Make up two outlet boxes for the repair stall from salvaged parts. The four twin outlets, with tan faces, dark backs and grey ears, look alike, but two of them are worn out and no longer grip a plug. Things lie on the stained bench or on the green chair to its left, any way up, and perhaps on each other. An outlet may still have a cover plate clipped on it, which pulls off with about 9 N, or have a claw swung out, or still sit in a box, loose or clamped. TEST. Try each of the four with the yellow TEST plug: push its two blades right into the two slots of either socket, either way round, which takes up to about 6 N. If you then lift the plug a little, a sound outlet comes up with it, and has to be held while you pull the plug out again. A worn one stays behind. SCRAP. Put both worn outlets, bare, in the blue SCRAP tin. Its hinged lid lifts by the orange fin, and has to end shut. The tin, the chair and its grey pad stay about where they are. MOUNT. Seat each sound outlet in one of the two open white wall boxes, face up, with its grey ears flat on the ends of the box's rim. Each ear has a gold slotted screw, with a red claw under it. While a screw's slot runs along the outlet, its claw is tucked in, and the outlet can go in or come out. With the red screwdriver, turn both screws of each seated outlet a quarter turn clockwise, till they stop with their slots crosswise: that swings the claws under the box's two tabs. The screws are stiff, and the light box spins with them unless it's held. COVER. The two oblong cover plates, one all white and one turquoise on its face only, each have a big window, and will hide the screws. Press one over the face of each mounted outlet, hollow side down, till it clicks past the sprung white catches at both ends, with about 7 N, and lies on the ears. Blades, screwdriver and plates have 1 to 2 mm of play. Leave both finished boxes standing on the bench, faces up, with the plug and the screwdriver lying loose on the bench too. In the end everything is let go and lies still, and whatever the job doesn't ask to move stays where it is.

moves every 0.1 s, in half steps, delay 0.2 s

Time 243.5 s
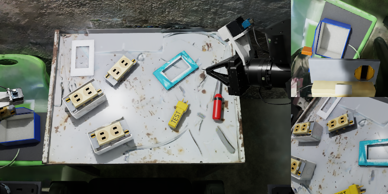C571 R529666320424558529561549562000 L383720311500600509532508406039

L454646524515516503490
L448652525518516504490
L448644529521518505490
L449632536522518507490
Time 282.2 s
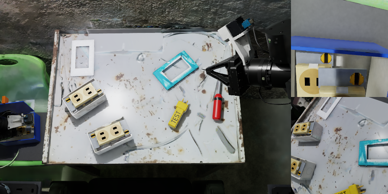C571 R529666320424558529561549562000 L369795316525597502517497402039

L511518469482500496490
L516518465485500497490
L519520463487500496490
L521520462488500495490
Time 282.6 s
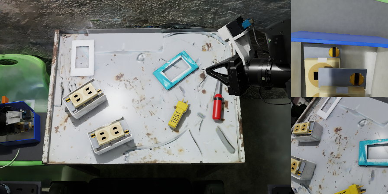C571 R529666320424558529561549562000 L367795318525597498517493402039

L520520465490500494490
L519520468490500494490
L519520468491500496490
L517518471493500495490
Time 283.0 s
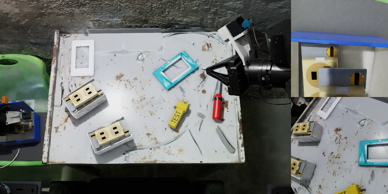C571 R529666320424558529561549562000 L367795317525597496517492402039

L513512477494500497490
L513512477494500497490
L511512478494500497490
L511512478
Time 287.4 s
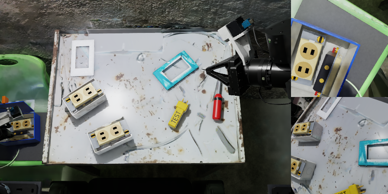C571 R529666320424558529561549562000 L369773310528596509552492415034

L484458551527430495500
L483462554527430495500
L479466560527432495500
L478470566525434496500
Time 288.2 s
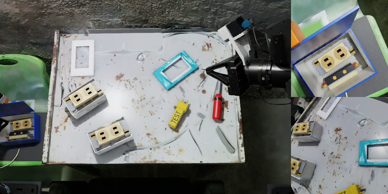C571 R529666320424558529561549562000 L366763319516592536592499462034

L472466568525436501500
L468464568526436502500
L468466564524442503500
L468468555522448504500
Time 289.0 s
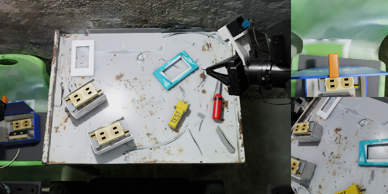C571 R529666320424558529561549562000 L364758330499587549600497508034

L486484521513494507500
L488486520513496507500
L488486520511498508500
L490490516510500506500
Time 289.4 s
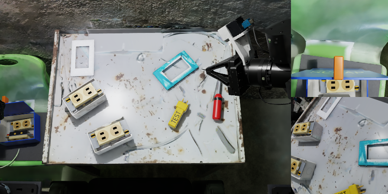C571 R529666320424558529561549562000 L363757330497586550599498511034

L495492512506500503500
L497496506
L500500500
hold
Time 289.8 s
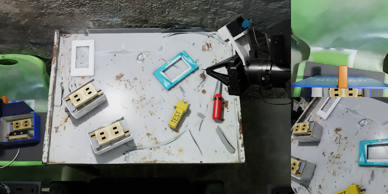C571 R529666320424558529561549562000 L362756333494584554599500512034

hold
L501502497
L501502497
L501502497
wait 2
L504502498
L504502498
L503520510
L502536521
L504536521
L505546513
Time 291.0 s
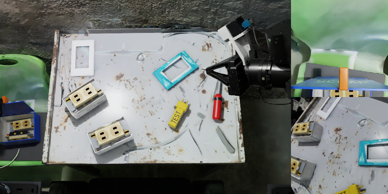C571 R529666320424558529561549562000 L361756335494583555599500511034

L504546507
L500550509
L501544511
L501532506
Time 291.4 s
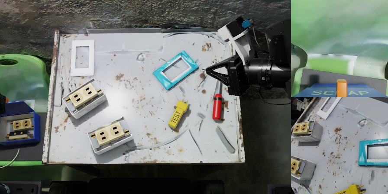C571 R529666320424558529561549562000 L361762337495584554599499510034

L498528505
L498528505
L500532504
L501532502
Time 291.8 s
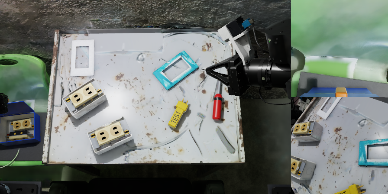C571 R529666320424558529561549562000 L361764339495584555599499510034

L501532502
L500528500
L501522497
L502518495
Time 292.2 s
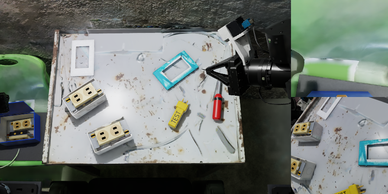C571 R529666320424558529561549562000 L361767340495584554599499510034

L502516495
L503516494
L503518494
L503516494
L501508497
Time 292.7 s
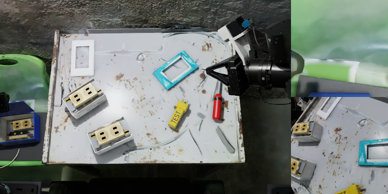C571 R529666320424558529561549562000 L361768340495584554599499511034

hold
hold
L500500500500500500495
L500500500500500500495
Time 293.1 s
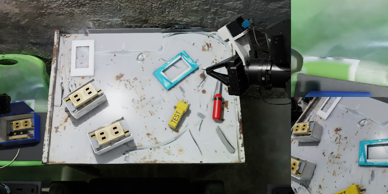C571 R529666320424558529561549562000 L361769340494584554599500511034

L500500500500500500495
L500500500500500500495
L500500500500500500495
L500500500500500500495
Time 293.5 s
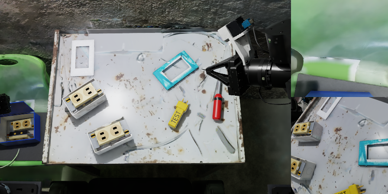C571 R529666320424558529561549562000 L361769340494584554599500511026

L500500500500500500495
L500500500500500500495
L500500500500500500495
L500500500500500500495
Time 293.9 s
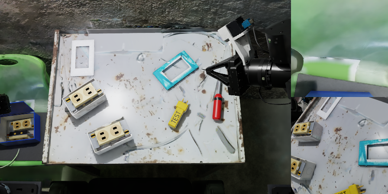C571 R529666320424558529561549562000 L361769340494584554599500511019

L500500500500500500495
L500500500500500500495
L500500500500500500495
L500500500500500500495
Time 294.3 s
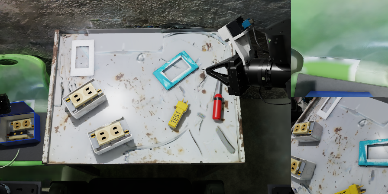C571 R529666320424558529561549562000 L361769340494584554599500511012

L500500500500500500495
L500500500500500500495
L500500500500500500508
hold
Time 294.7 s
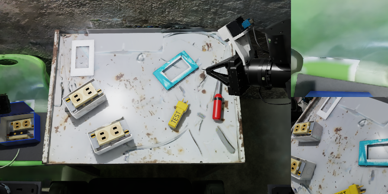C571 R529666320424558529561549562000 L361769340494584554599500511012

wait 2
L501498488497500499500
L501496475
L501496463493500499500
L506496454491502500500
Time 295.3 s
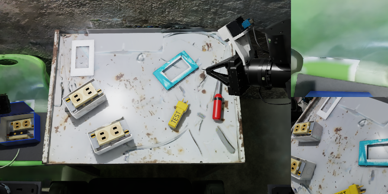C571 R529666320424558529561549562000 L361769340494584554599500511012

L507496449488502499500
L507498444486502498500
L508500433483502498500
L510506423480502497500
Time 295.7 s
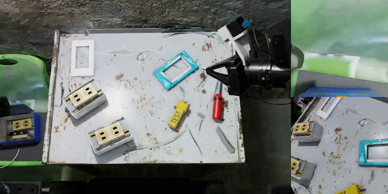C571 R529666320424558529561549562000 L362769336494584554599500512012

L512510419479502498500
L512514419478502496500
L512520422478502496500
L512524424478502496500
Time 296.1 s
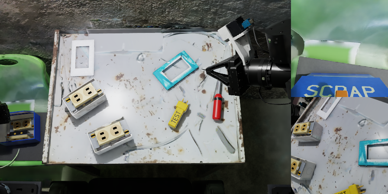C571 R529666320424558529561549562000 L363769329494586550599500511012

L513532421478502496500
L512540415476500497500
L513550408473500496500
L513556408471500497500
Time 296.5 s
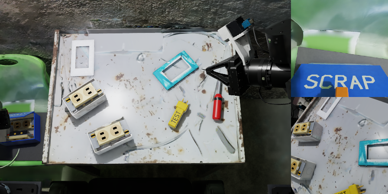C571 R529666320424558529561549562000 L363771324495587548599499511012

L515556416471500497500
L514554427475500495500
L513550442478502496500
L509550448482502496500
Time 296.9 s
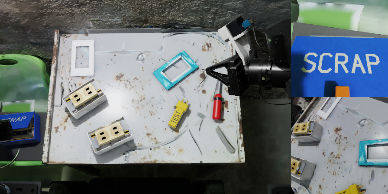C571 R529666320424558529561549562000 L365778313496592540599500511012

L510552454482502496500
L509554457483502498500
L508550464485500497500
L507544469487500496500
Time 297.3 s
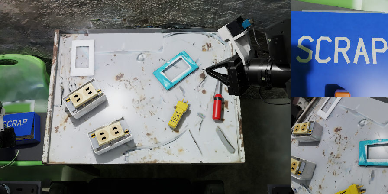C571 R529666320424558529561549562000 L365786308496594534599500511012

L508534476489502497500
L507528478492502497500
L507518483492502497500
L505510484494500497500
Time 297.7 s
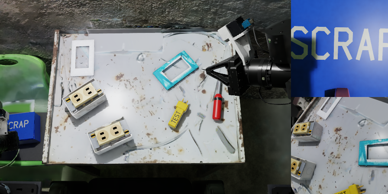C571 R529666320424558529561549562000 L365791306496595531599500511012

L504504487495500498500
L504504487
L503504487
L503504489
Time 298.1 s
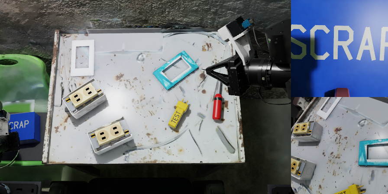C571 R529666320424558529561549562000 L365793306497595530599500511012

L503504489
L503502489
L503502492
L503502492
L503502492
L503502492
L503502492
L503502492
L503502492
L503500494
L502500495
L502500495
L502500495
L502500495
L502500495
L502500495
L502500495
L502500495
L502500495
L502500495
L502500495497500499522
L502500495497500499522
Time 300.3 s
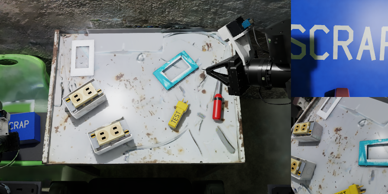C571 R529666320424558529561549562000 L365793306497595530599500511012

L503500505502500499512
L494498528509502500500
L491496531512502501500
L493496531512502501500
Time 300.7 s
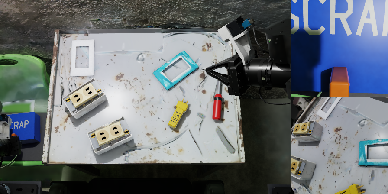C571 R529666320424558529561549562000 L366793301497597524599500512033

L499494523509502500500
L498496519506500499500
L497496513
L498496510
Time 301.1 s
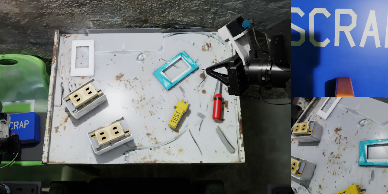C571 R529666320424558529561549562000 L366793303497596527599500511033

L500496504
L500498504
L499498503
hold
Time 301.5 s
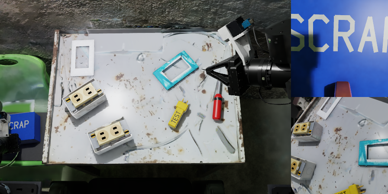C571 R529666320424558529561549562000 L366793304498596528599499511033

hold
L496498502
L496498502
L496498502
L496498502
L496498502
hold
L497502506
L498506510
L498510510
L500516504
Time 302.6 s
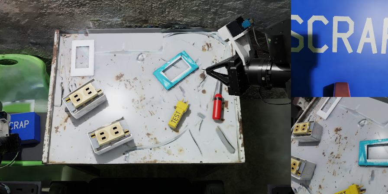C571 R529666320424558529561549562000 L365793305497596529599499512033

L503518496
L508520489
L512520480494500497500
L517520476494500497500
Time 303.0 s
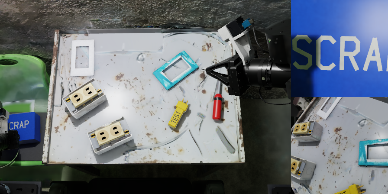C571 R529666320424558529561549562000 L363794309495595531599501511033

L518510475493500495500
L518500473493500495500
L516480474494500497500
L513462477494502497500
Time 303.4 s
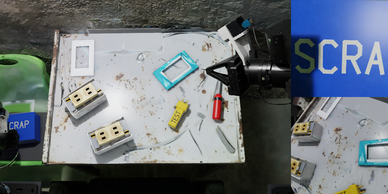C571 R529666320424558529561549562000 L364794308496595531599501511033

L503446494
L495442503
L496450502
L504458491
